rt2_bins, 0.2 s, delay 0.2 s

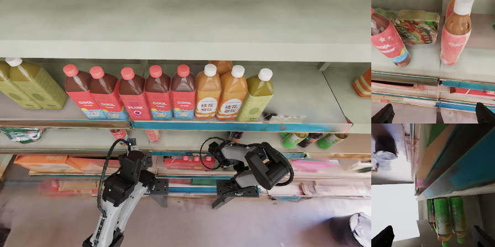R 146 -282 376, 25 -77 -58, 97 25 9, 92. L 111 258 514, 78 12 -61, 13 -99 -3, 93. Camera -185 31 1297, 51 1 -86, 2 -100 0

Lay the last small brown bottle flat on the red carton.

0 122 115 130 139 115 104 0 138 130 114 130 130 126 0
